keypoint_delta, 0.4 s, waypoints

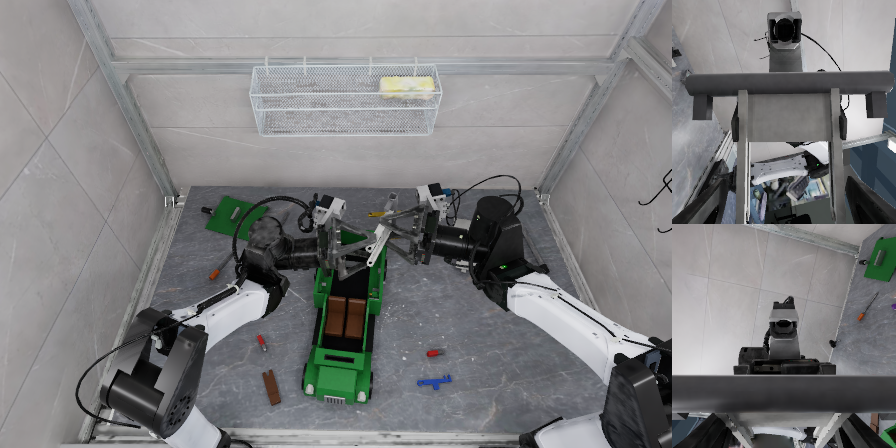R 90 568 447, -96 4 27, 10 98 19, 70. L 58 579 414, 100 -10 1, -9 -98 -20, 87. Camera 899, 0 78 63, 100 0 0

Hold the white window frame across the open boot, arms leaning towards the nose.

R500500500504540507496460492 L509504473488482558492490559
